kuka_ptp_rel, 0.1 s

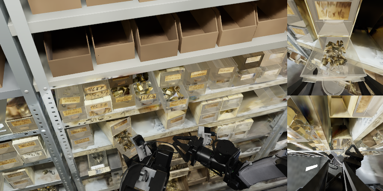R joints 33 87 23 62 -9 89, 322 -1 121, 74 67 -5, -4 -3 -100, 36. L joints -35 102 36 31 -51 -31, 385 143 24, 87 33 -35, 37 -93 4, 91. Camera -183 255 979, 65 -17 -74, -25 -97 0

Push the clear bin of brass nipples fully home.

R: GRIP(36.1)
L: PTP_REL {A1 0.05, A2 0.17, A3 0.15, A4 0.04, A5 -0.06, A6 -0.06}
L: GRIP(92.0)
